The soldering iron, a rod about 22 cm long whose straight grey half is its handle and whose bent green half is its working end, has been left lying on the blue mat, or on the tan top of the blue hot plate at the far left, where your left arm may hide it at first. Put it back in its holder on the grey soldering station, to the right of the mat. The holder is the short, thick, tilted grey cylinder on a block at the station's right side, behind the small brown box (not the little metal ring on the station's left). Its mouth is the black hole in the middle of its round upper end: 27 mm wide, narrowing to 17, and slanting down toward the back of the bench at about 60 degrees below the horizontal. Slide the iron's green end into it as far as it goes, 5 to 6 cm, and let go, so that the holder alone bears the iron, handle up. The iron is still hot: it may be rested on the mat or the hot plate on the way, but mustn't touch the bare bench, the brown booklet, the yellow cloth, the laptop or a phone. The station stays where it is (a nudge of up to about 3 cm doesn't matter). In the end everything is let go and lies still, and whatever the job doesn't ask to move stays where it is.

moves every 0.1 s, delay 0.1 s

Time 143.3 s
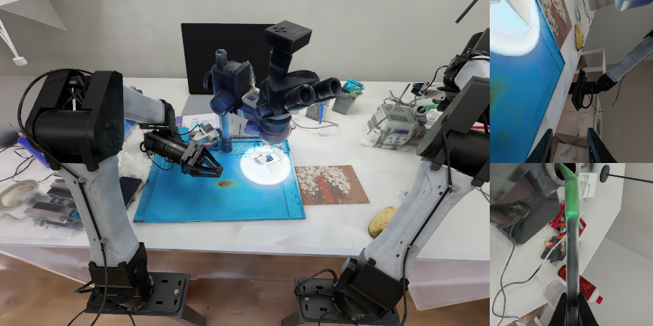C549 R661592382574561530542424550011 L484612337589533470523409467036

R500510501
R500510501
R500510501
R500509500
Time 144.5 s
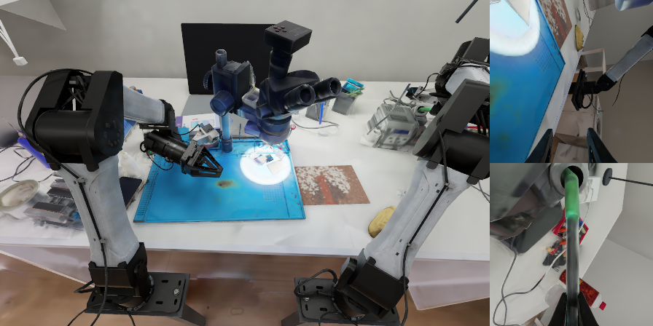C549 R661597385574560530542424549011 L484612337589533470523409466036

R500510500
R500510500
R500510500
R500509499
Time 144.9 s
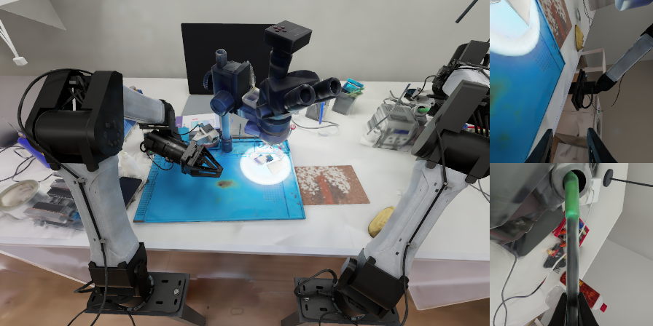C549 R661599386574560530542424549011 L484612337589533470523409467036

R500509499
R500508499
R500508498
R500508498
R500508498
R500508498
R500508498
R500508498497500501540
R499507498497500501540
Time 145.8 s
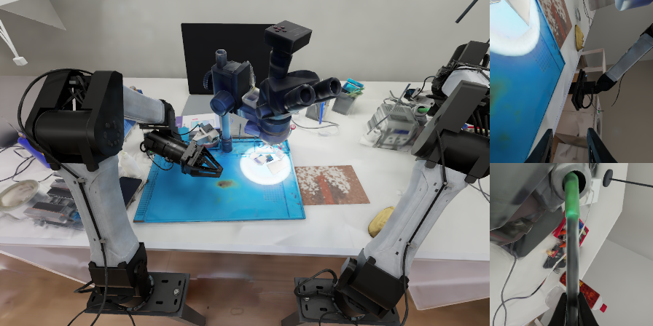C549 R661599386574560530542424550016 L484612337589533470523409466036

R499504499498500501540
R500489501503500499520
R501479503506500497515
R501479504506500497505
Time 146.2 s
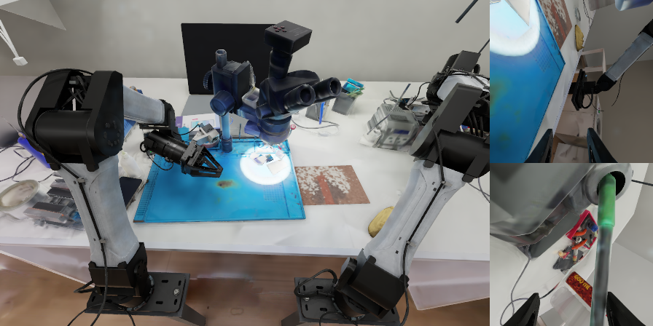C549 R661606385572565525544429555067 L484612337589533470523409466036

R501479504506500497500
R501480504506500497500
R501480503506500497500
R491475498505500498500
